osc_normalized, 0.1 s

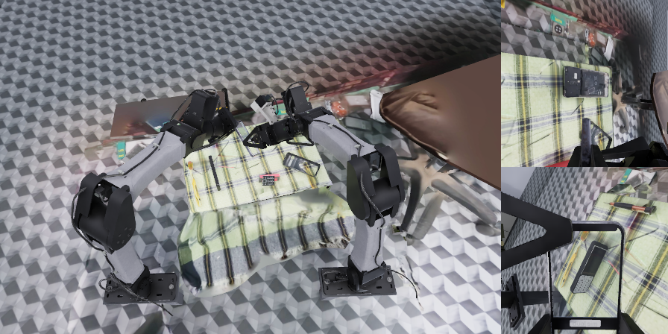R 397 -20 163, 7 83 -56, 56 -50 -66, 52. L 439 31 194, 57 -49 -66, 14 -73 67, 8. Camera -103 -17 950, 46 0 -89, -3 -100 -2

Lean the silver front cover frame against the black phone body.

[0.000, 0.000, 0.000, 0.000, 0.000, 0.000, -0.61, 0.000, 0.000, 0.000, 0.000, 0.000, 0.000, 1.00]
